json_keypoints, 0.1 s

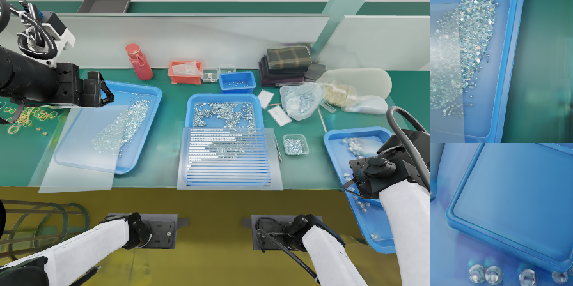R 154 -438 93, 12 -60 -79, -99 -9 -9, 56. L 275 276 295, 45 0 -89, 1 -100 0, 92. Camera 52 2 559, 41 1 -91, 1 -100 0
{"right": {"points": [139.3, -365.8, 187.6, 191.9, -434.3, 96.0, 116.4, -441.3, 89.5]}, "left": {"points": [221.3, 276.0, 402.7, 275.4, 220.3, 295.5, 274.6, 332.1, 295.3]}}

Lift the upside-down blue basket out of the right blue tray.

{"right": {"points": [139.2, -360.6, 172.4, 191.0, -427.7, 79.3, 115.4, -435.4, 74.0]}, "left": {"points": [221.3, 276.0, 402.8, 275.4, 220.3, 295.6, 274.6, 332.1, 295.4]}}
